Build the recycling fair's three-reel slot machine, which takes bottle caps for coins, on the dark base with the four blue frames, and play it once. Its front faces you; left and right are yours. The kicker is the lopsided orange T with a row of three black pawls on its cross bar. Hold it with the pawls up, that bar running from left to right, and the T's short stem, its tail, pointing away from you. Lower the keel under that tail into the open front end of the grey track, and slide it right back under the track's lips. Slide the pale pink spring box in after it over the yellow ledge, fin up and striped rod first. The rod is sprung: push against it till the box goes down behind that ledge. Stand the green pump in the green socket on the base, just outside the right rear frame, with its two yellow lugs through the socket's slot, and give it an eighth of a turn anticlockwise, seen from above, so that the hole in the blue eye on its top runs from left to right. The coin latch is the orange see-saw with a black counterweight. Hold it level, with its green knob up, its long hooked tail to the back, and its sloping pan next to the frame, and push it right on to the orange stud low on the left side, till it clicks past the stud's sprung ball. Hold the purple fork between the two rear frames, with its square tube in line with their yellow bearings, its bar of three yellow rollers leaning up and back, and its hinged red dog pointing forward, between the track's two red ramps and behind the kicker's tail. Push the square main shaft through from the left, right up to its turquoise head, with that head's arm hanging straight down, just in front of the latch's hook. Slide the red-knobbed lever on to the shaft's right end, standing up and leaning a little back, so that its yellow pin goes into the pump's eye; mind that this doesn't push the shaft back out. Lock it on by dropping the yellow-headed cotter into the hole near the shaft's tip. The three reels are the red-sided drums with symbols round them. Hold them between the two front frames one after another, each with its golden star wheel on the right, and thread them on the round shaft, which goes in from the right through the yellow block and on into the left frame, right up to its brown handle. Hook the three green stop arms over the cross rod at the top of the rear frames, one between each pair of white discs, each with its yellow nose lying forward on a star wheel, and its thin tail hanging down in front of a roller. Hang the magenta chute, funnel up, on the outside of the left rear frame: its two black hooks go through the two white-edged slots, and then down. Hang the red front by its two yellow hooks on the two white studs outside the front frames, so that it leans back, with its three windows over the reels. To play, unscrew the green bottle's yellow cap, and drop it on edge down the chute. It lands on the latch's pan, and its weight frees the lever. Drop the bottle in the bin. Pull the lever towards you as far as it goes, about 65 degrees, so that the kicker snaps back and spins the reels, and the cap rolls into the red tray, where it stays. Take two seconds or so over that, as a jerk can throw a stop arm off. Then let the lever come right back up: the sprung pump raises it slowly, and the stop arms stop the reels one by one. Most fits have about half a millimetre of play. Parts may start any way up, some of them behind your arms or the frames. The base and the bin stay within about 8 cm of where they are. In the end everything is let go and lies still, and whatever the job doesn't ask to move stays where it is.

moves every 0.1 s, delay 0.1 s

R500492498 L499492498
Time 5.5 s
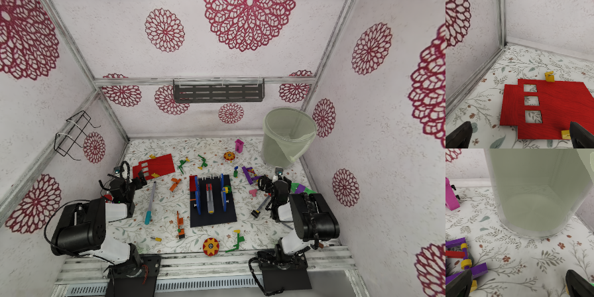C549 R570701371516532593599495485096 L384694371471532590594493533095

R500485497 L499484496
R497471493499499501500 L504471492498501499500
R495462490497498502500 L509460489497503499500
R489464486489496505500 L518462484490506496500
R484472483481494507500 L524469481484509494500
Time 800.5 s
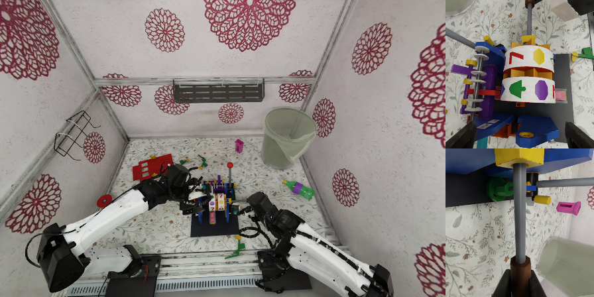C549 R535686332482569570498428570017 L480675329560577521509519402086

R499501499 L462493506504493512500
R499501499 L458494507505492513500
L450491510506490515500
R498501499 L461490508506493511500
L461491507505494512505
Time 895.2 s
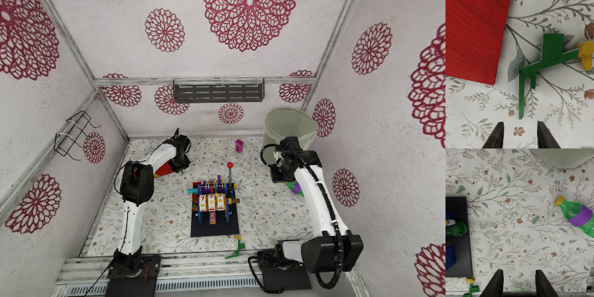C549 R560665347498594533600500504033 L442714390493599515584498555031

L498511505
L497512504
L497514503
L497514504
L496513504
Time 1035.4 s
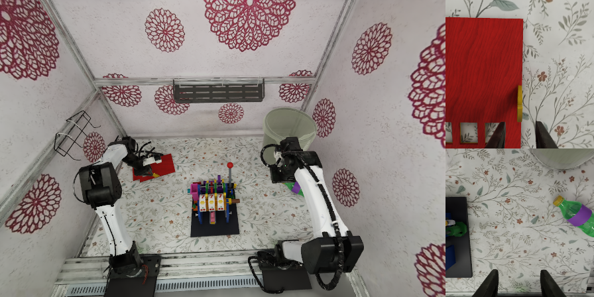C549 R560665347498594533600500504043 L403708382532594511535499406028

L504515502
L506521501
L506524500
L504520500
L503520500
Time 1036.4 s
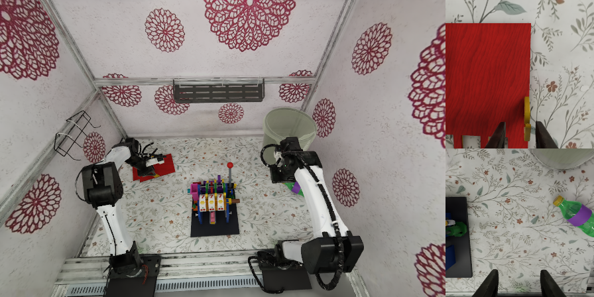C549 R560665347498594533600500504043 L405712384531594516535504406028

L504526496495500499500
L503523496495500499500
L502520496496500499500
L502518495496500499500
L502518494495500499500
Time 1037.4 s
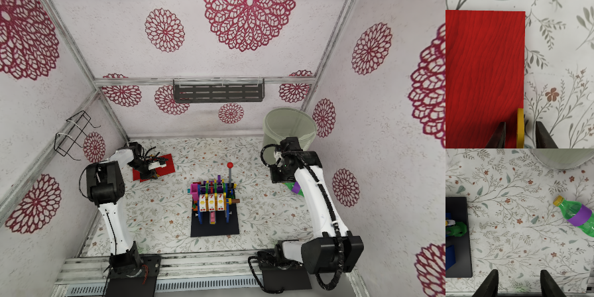C549 R560665347498594533600500504043 L406719383532594511535499406028

L499499502
L499499501
L499499501
L499499501
L499499501
L499498501
L499498501
L499498501
L500498501
L500498501
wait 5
L500500500500500499472
L500500500500500499472
L500500500500500500490
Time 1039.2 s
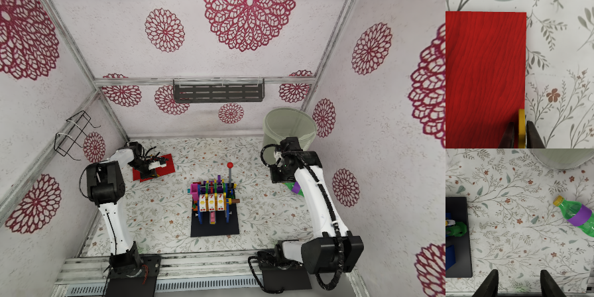C549 R560665347498594533600500504043 L406719383531594512535500406008

L501500500500501500495
L501500500500500499495
L500500500500500499495
L500498500
L501497500
L501488500
L502480500
L501469500
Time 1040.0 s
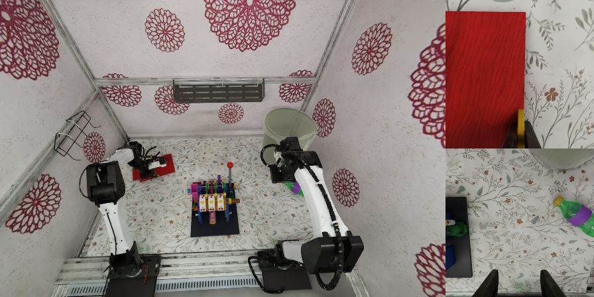C549 R560665347498594533600500504043 L406718383532594511535499406006

L501461500
L501466499
L502474499
L502480498
L502482500503501500495
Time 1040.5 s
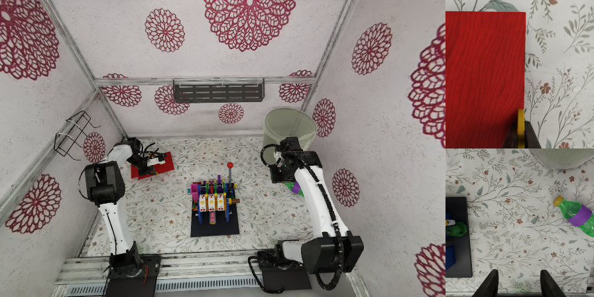C549 R560665347498594533600500504043 L406712383532594508535497406006

L501482502504500500495
L501482503505500500495
L500483504505500500495
L500487503504500500495
L501495501
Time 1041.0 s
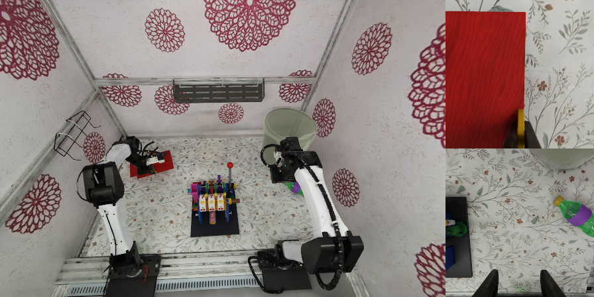C549 R560665347498594533600500504043 L406707383531594511535500406006

hold
L501503500
L501503500
L501503500
L501503500
L501503500
L501503500
L501503500
L501503500
L500503499
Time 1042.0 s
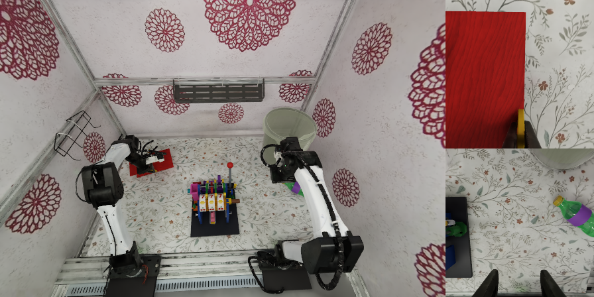C549 R560665347498594533600500504043 L406707383532594512535501406006

L500503499
L500503498
L501503498
L500503499
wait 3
R496498498501496498500
R492496496503492497500
R487492492505486494492
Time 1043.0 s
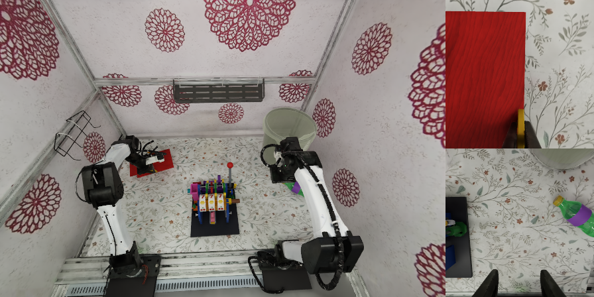C549 R560665347498594534600500505043 L406707383532594512535500406006

R483489488508481491492
R482488486510478489492 L508494496498497498495
R483489487510477488500 L516487491497495496495
R486490491509480488493 L524478485496491494495
R489492494509482489495 L532469480495489493495
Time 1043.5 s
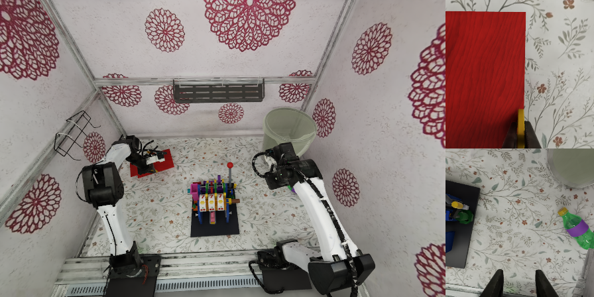C549 R553660341497590543595490529032 L408707383533594511537498407006

R490493496508484490500 L534460477495487492495
R491493495508485490500 L534456479496486492495
R489492496508484491500 L533458477495485491495
R490492496508485491500 L533462476494484491495
R490492496509485491500 L533464475493484491495
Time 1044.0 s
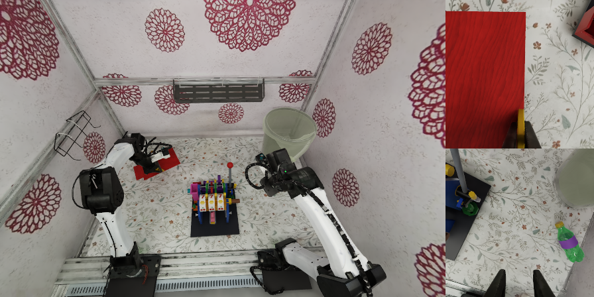C549 R548657337495587550585477547029 L421696377540591512549490414006

R489492496509485491500 L533464476493484491495
R489492496509485491500 L532463477494485491495
R489491497509485491500 L532463477494485491495
R489491497509485491500 L532464476494484491495
R489491497509486491500 L532464476494484491495
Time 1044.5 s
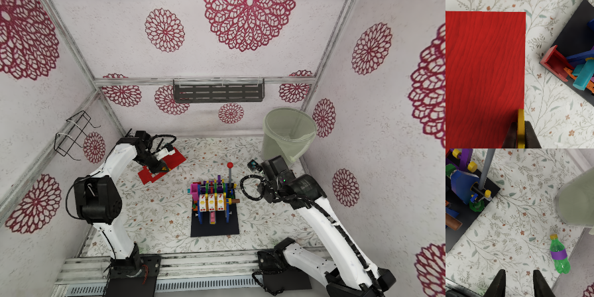C549 R543654333492582556571466561029 L434684370546588513561479424006

R488491497509486491500 L532465477493484491495
R488491497509486491500 L531464478494484490495
R489491497510486492500 L530465479494484491495
R489490497510486492500 L529465479494484491495
R489489497510486492500 L530465480494484491495
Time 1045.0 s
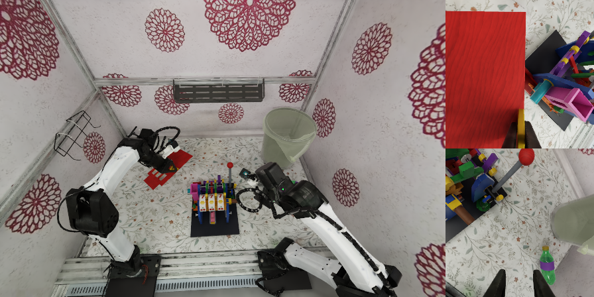C549 R538651329486578561552453571029 L449671362553583516571466438006

R488489498510486492500 L530465481494484491495
R488489498510486492500 L530464482495484491495
R487488498510486492500 L529462483496484491495
R487487497511486493500 L529460485497483490495
R487486498511487493500 L529457488499483490495
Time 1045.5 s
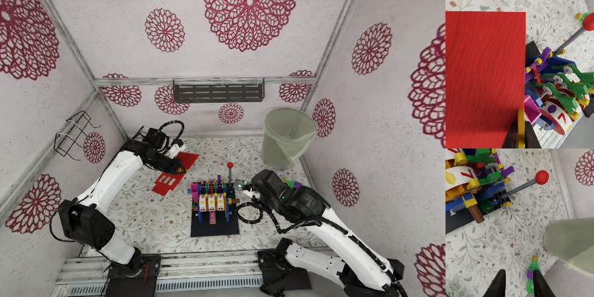C549 R533649326481575564533444576029 L461663354557580516576455453006

R487484498511487494500 L529455491500482490495
R487484498511487494500 L529454493501482491495
R486482497511486494500 L528453494502481491495
R486480497512486495500 L527453495502481491495
R486479497512486495500 L525453496502480491495
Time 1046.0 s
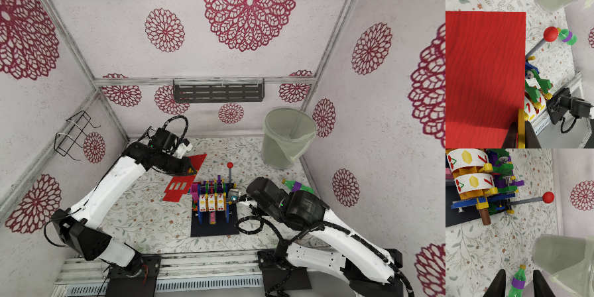C549 R528647322475572565512436576029 L474652346562576518577444470006

R486480497512486495500 L525451496503480491495
R485480497512486496500 L525451496503479490495
R485480497512486496500 L525451496503479490495
R485479497512486496500 L525451497502479490495
R485479496511486496500 L525451498502478489495
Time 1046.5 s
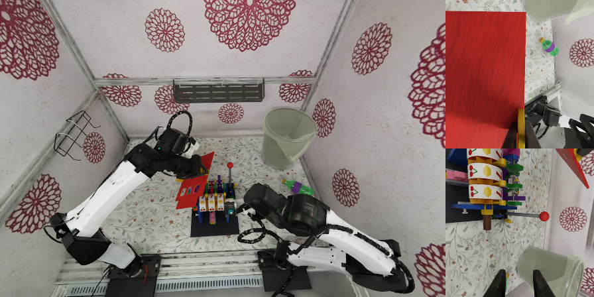C549 R523644319467568565490429570029 L487640339564573524576437486006

R485478496511486496500 L525456499500478490495
R482478494512484496500 L515474504500482494495
R480478493513481494500 L505485510501486497495
R477478492514479493500 L496492513502489499495
R476477492514479492500 L495491514504491499495
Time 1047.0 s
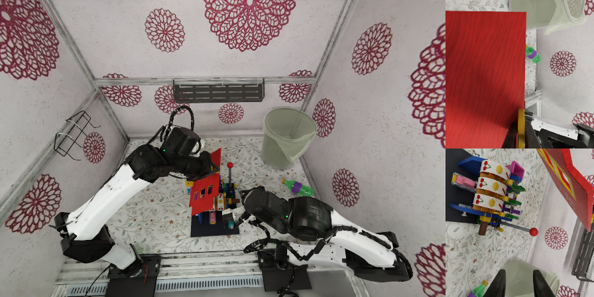C549 R518639314457564563470424557029 L497630335566568530572431498006

R475476491515478492500 L496489513505493498495
R475477490514478492500 L497487513506494498495
R476477490514478493500 L498488511506496498495
R476477489514477493500 L499489509505497498495
R481482492511483496500 L501494506503499498495
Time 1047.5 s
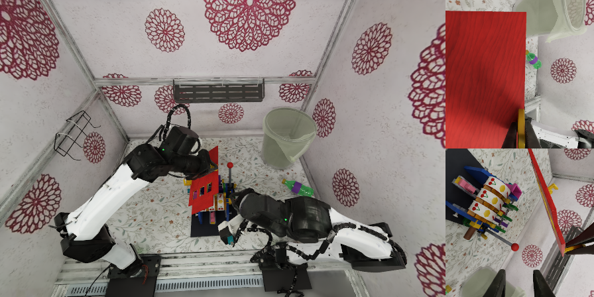C549 R510634310448562558447423534029 L495628337564568535572431501006

R481483491509484496500 L502496504
R482484491508484496500 L502497502
R481483490508484497500 L502498500
R486488493506488498500
R487490493505489499500
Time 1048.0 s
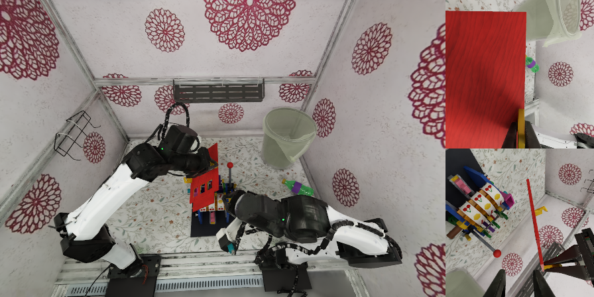C549 R505630307443562554435426516029 L495627338565566538571430501006

R488487494505490500500
R487485493505490501500
R486486493505490500500
R487487493505490500500
R488488493504491500500
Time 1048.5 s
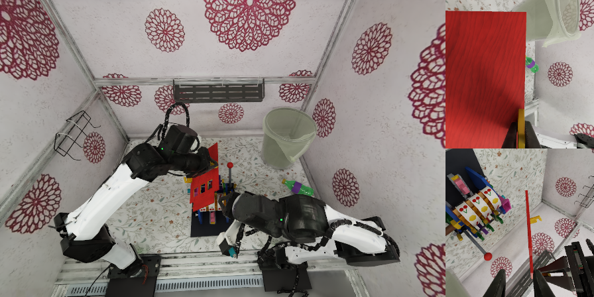C549 R502629305440562550430429505029 L495627338565566538571430500006

R490489495503493501500
R492491496502495502500
R494492497501497502500
R495492498501498503500
R495492498501498503500
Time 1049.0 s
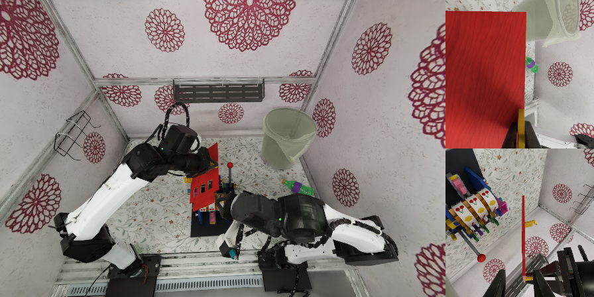C549 R501628304439562548429430500029 L495627338565566538571430500006

R495493498501498503500
R495493498501498503500
R496494499501499503500
R497496500
R498498500
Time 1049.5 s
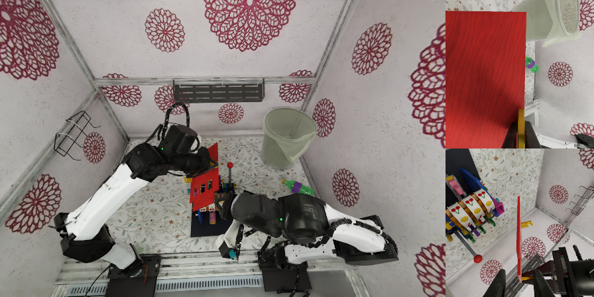C549 R499626303436561548430428498029 L495627338565566538571430500006

hold
hold
hold
hold
R498504504
R495509507
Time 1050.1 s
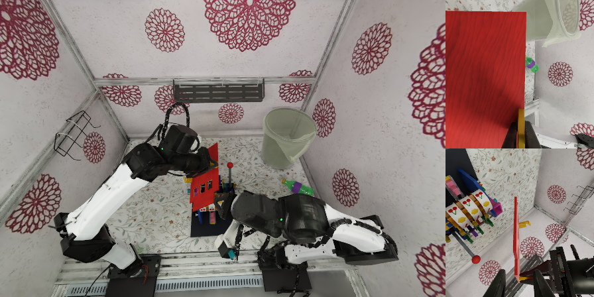C549 R499626303435560548431428497029 L495627338565566538571430500006

R489516511501500499500
R487522513502499498500
R487520512
R487515510
R489511508
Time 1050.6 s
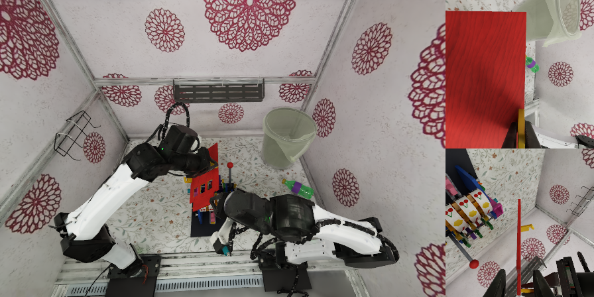C549 R495631307436560549430429496029 L495627338565566538571430500006

R490511507
R491512507
R492512506
R492513506
R493513506
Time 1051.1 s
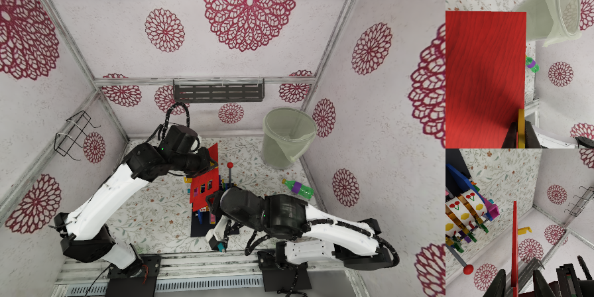C549 R492633309435558549431427495029 L495627338565566538571430500006

R494513506
R496511505
R498509503
R499508502
R500509502
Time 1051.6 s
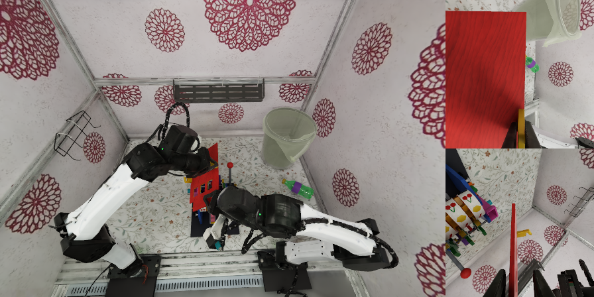C549 R490634310434558548432427495029 L495627338565566538571430500006

R500509502
R500509502
R500508502
R500505501
R500502500
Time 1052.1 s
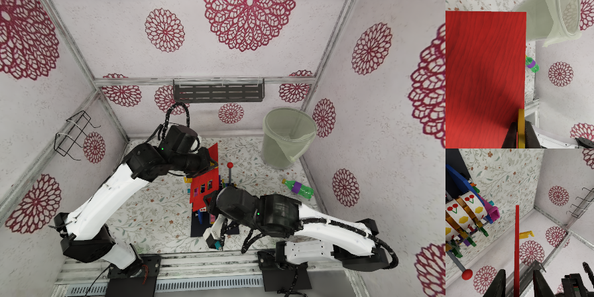C549 R490636311435559548430428495029 L495627338565566538571430500006

hold
R500500500501500499472
R500500500501500499472
R500500500501500499490
hold
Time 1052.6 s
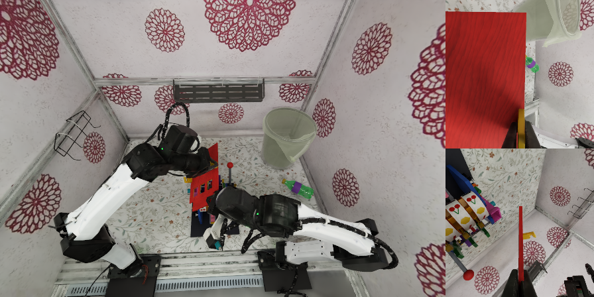C549 R490637311436560548430429496004 L495627338565566538572430500006

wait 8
L500501500500499500520
L500501500500499500520
L499501500500499500516
R503495499
R503494499499501503497
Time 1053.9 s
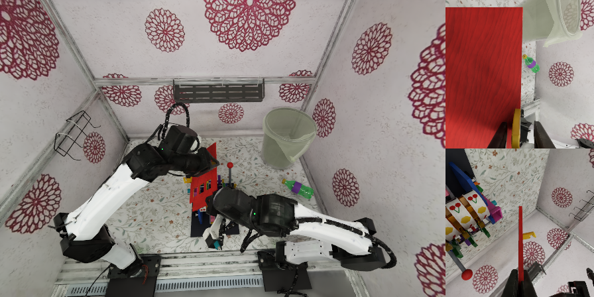C549 R489638311437561549428431494005 L495627338564566538572430500025

R503495499499501503497
R503495499499501503497 L498498502
R502496499499501503497 L495496502
R501497500 L492492499
L489488495
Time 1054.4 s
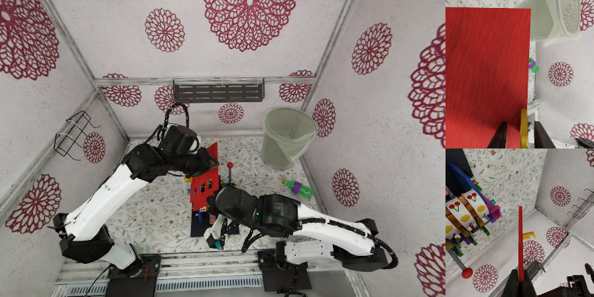C549 R490637311436560549429430494005 L495627338565566538571430500025

L481481491
L474475487
L470472485
L469474483
L478485486499501503500
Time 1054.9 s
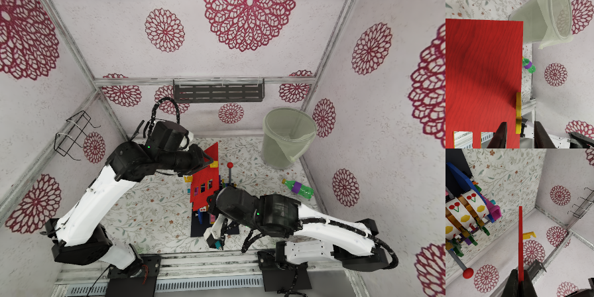C549 R490637311436560549430429495005 L489618336566564540570428500025

L486498490498502504500
L492506494497502505500
L496507497497502504500
L497505498498502503500
L498503499499502503500
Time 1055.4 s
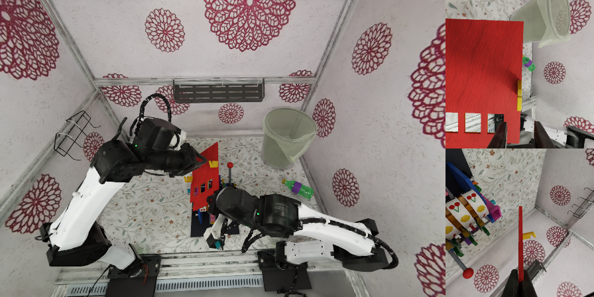C549 R490637311436560549430429495005 L485615333565565540570429501025

L499503500
L500503501
L501505502
L501504501
hold
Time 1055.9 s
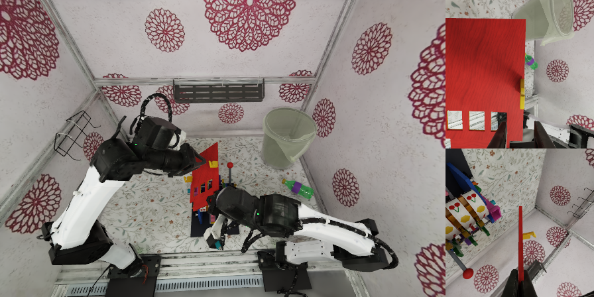C549 R490637311436560549430429495005 L484616332564567538572431500025

hold
hold
R500494494496501501497 L491506502500499502500
R501488488492502502497 L481513503500499505500
R503483484488504503497 L469521505500499509500
R506486480484505502497 L462523503500500511500
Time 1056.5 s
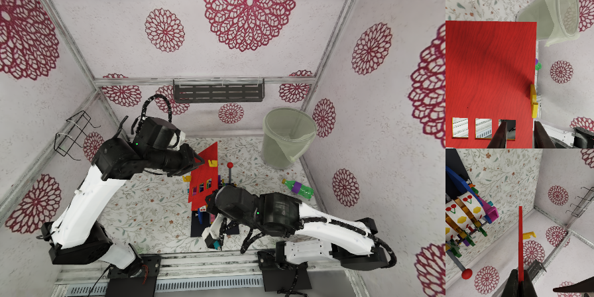C549 R489633309435559547432427498005 L482619334561569538574433502025

R509491480482506500497 L460524501500502512500
R510500485485505498497 L471518497500502509500
R510503486485505497497 L471520497500503509500
R511504485484506497497 L469523498499503510500
R509499484482506498497 L462527500499502512500
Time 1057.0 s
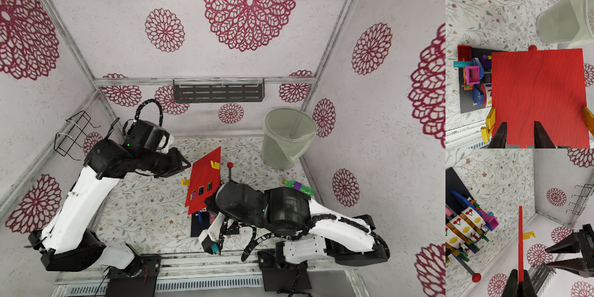C549 R490625304434563540436424514005 L469627336552576538582443503025

R508502487486505498497 L471520498499502510500
R510504489485505498497 L472521497499503510500
R510506489484505498497 L469523498500503511500
R509504489482506499497 L461528499499501512500
R508504490485505499497 L470521497499502510500
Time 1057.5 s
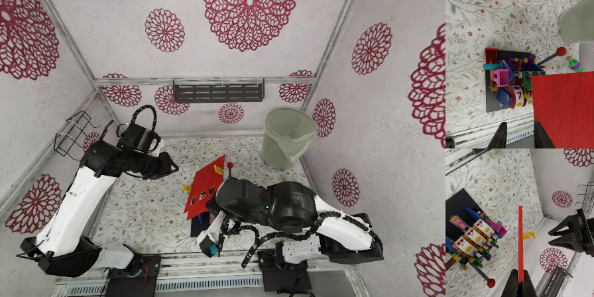C549 R491622299434568532439426530005 L456636338542583537588453504025

R508507492486505498497 L470520498500502510500
R508508493486505498497 L467523499500502512500
R507507494485505498497 L460528501499501514500
R506506495488504498497 L469521500500501512500
R506507495488503498497 L469521500500502512500
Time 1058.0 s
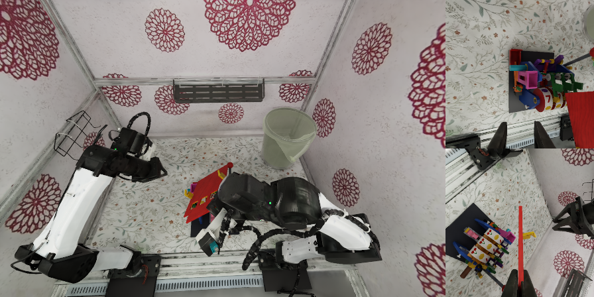C549 R493620297434571525443431545005 L442644339531588535594465505025

R506508495487503498497 L466524499500502513500
R506508495486504499497 L459527501499500514500
R505507495489503498497 L468520501500500512500
R505508494490502498497 L469519503501501512500
R505507495490502498497 L467521504502502512500
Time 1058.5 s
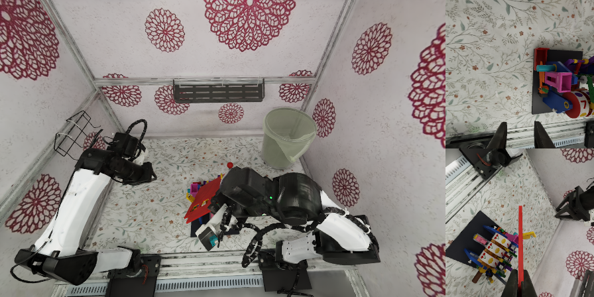C549 R493620297434572520446435554005 L431652339521592532597476505025

R505508496490502498497 L459526505501501514500
R505507496492502498497 L468520504501501512500
R504507496492502498497 L469519505502501512500
R504507496492502498497 L467520506502502513500
R505507497491502499497 L460525506501501514500
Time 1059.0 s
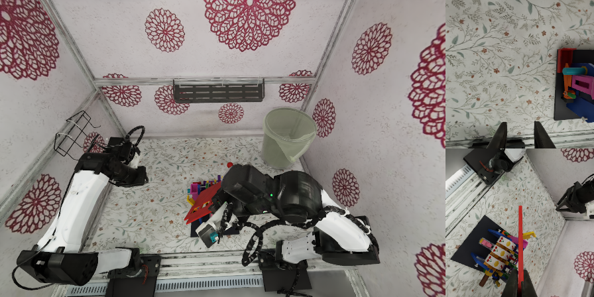C549 R494621296433573516448439560005 L419660340511594531599487504025

R504507497492501498497 L468519504501501512500
R504507496491501498497 L480510503501501509500
R505508495490502499497 L491503501502501506500
R505508495489502499497 L494502500501500504500
R505509495488502499497 L495502498500499503500
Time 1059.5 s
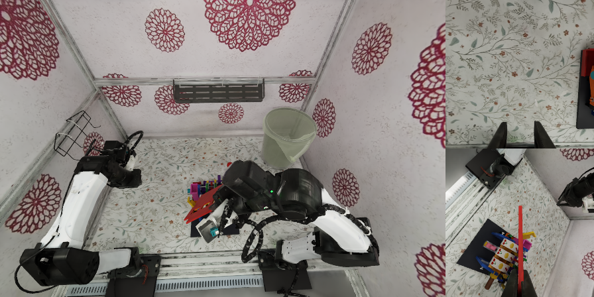C549 R494621296433573513450443565005 L411665342503595531600496503025

R505510495488502499497 L496503497
R505510494487502499497 L496503497
R506511494487502499497 L497503497
R506511493486502499497 L498501498
R506511493486502500497
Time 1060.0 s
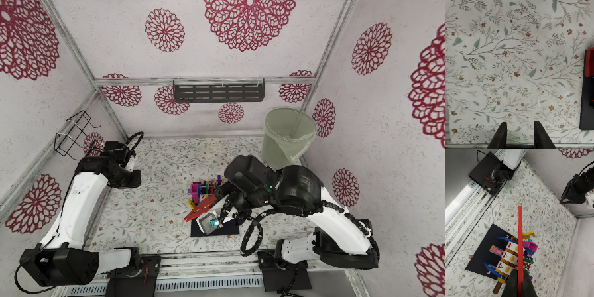C549 R495621297432573508454449573005 L410666341500595531600499503025

R506510493486502500497
R505510493485502500497
R504509493484502501497
R505512493480503502497
R505513493477504503497
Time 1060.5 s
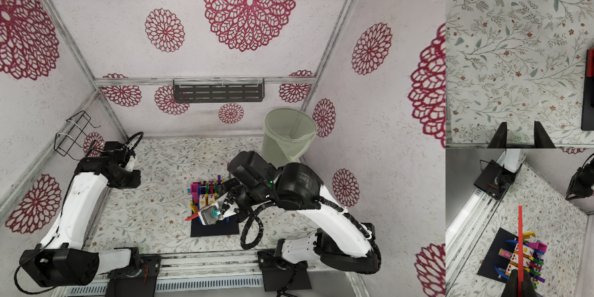C549 R496623298431573502459459581005 L410666341500595531600499503025

R505514494473505505497
R503513495471505507497
R502516497470505507497
R501517497470504508497
R500519499469504509497
